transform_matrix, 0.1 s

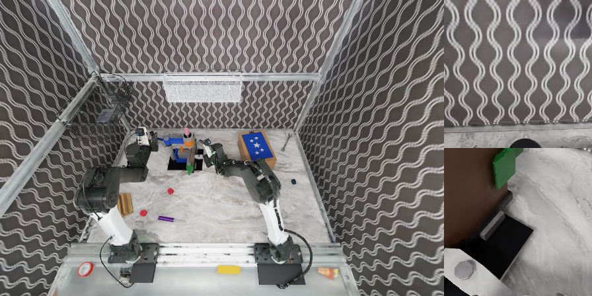R 489 18 60, 70 47 -54, 55 -83 0, 47. L 515 306 203, 100 -3 0, -3 -100 0, 48. Camera -105 -61 883, 62 0 -79, 0 -100 1
right matrix: 0.449 0.554 0.701 0.489 0.296 -0.832 0.469 0.018 0.843 -0.003 -0.538 0.060; gripper: 0.047
left matrix: 0.000 -0.033 0.999 0.515 0.005 -0.999 -0.033 0.306 1.000 0.005 0.000 0.203; gripper: 0.048

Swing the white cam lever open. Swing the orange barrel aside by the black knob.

right matrix: 0.445 0.547 0.709 0.491 0.285 -0.837 0.466 0.017 0.849 -0.005 -0.529 0.062; gripper: 0.046
left matrix: 0.000 -0.040 0.999 0.515 0.004 -0.999 -0.040 0.304 1.000 0.004 0.000 0.202; gripper: 0.047
